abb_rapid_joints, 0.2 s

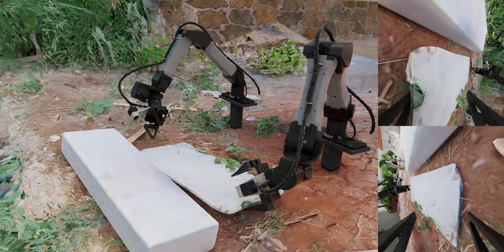R joints 1 137 81 -9 -51 12, 473 -158 96, 25 77 -58, 14 -62 -77, 93. L joints 28 135 68 -10 55 3, 416 359 75, 50 -66 -56, 6 -61 79, 93. Camera 905 1028 550, -41 -85 -33, -90 44 0
T_ROB_R: MoveAbsJ [1.2,137.3,80.9,-9.0,-50.5,11.6], vmax, fine, tool0;
T_ROB_R: g_MoveTo 93.2;
T_ROB_L: MoveAbsJ [27.9,134.5,68.2,-10.5,54.8,2.6], vmax, fine, tool0;
T_ROB_L: g_MoveTo 93.2;

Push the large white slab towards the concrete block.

T_ROB_L: MoveAbsJ [24.4,137.1,70.5,-8.6,57.7,1.4], vmax, fine, tool0;
